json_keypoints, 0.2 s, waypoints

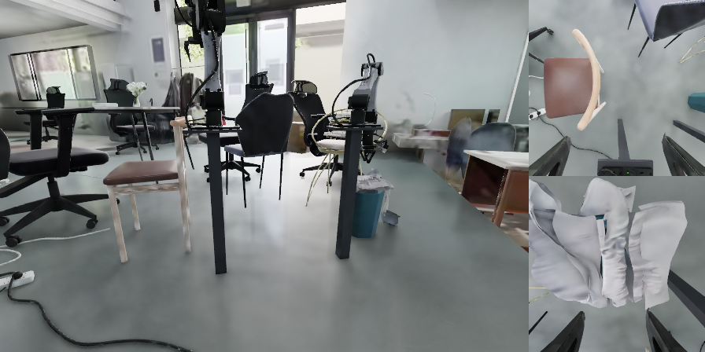R 246 -543 451, -4 -5 -100, -97 25 3, 60. L 278 356 961, 47 0 -88, 2 -100 1, 92. Camera -1016 303 745, 95 -18 -27, -19 -98 0
{"right": {"points": [251.3, -536.6, 570.8, 284.9, -553.1, 449.9, 207.2, -533.1, 452.2]}, "left": {"points": [221.7, 355.5, 1066.9, 279.2, 299.9, 961.4, 277.3, 411.7, 960.7]}}

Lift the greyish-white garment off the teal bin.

{"right": {"points": [247.6, -574.8, 553.5, 286.1, -568.4, 433.9, 211.8, -554.4, 434.6]}}
